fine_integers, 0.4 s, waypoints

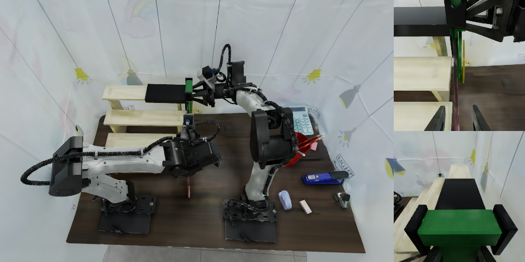R 368 13 237, -3 99 -15, 100 3 1, 34. L 222 12 196, 91 6 -42, 5 -100 -3, 31. Camera -166 -42 855, 51 3 -86, 6 -100 0
36850,1264,23663,-12963,-13413,-11157,3385,22243,1166,19636,-26037,-496,-16635,3058

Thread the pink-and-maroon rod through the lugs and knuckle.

36851,1266,23675,-12946,-13417,-11162,0,23035,1192,15553,-24534,-1134,-19077,3600
